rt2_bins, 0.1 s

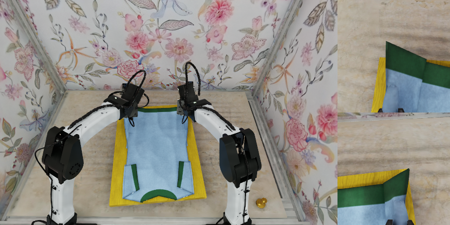R 510 -152 151, 70 -1 -71, -3 -100 -2, 12. L 487 145 154, 64 28 -72, 20 -96 -20, 12. Camera -133 -64 877, 64 0 -77, 0 -100 0

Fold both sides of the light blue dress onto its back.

0 128 128 128 128 128 128 234 128 124 128 135 128 122 232
